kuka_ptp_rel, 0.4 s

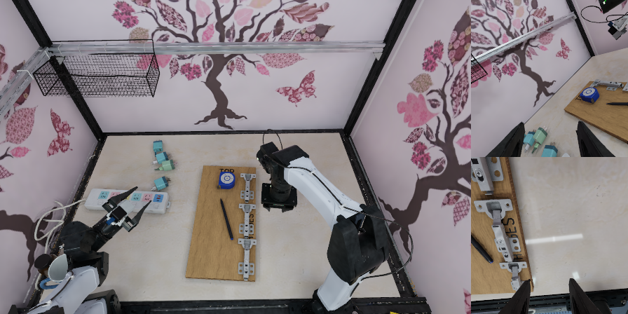R joints 24 97 85 -78 0 31, 276 -181 143, -1 0 -100, -13 -99 0, 42. L joints 11 57 9 58 52 23, 280 225 222, 75 -65 10, -52 -68 -51, 56. Camera -118 -52 883, 63 0 -77, -2 -100 -1

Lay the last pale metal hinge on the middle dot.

R: PTP_REL {A1 -3.02, A2 -1.70, A3 0.75, A4 -2.71, A5 -0.13, A6 -2.87}
R: GRIP(42.2)
L: PTP_REL {A1 0.00, A2 -0.01, A3 0.00, A4 -0.02, A5 -0.10, A6 0.00}
L: GRIP(56.7)
